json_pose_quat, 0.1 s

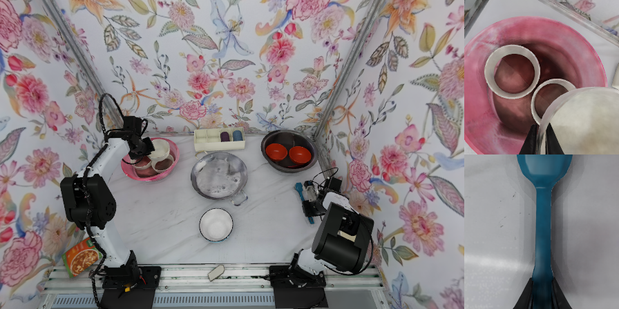R 255 -406 22, 30 6 -95, 13 -99 -2, 19. L 479 330 168, 50 11 -86, 41 -90 13, 9. Camera -125 -64 872, 64 0 -77, -1 -100 0
{"right": {"position": [0.255, -0.406, 0.022], "rotation": [0.019, -0.986, -0.064, -0.155], "gripper": 0.019}, "left": {"position": [0.479, 0.330, 0.168], "rotation": [0.005, 0.938, 0.220, 0.267], "gripper": 0.009}}

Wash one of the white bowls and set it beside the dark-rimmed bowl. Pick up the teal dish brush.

{"right": {"position": [0.262, -0.409, 0.030], "rotation": [0.010, -0.984, -0.065, -0.168], "gripper": 0.000}, "left": {"position": [0.477, 0.294, 0.192], "rotation": [0.018, 0.942, 0.122, 0.313], "gripper": 0.000}}
